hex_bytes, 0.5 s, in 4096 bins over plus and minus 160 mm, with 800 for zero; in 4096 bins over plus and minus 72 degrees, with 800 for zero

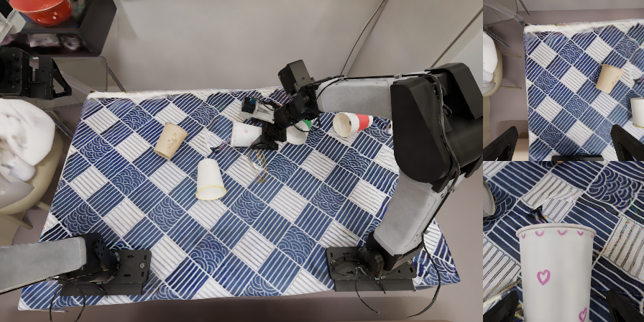R 44 577 383, -65 76 4, 6 0 100, 88. L -359 320 301, -1 90 44, 100 1 0, 95. Camera 617, 1 89 45, 100 -1 0

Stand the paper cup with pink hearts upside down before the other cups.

7DD7F18398067FD8041EB800800800800800800000
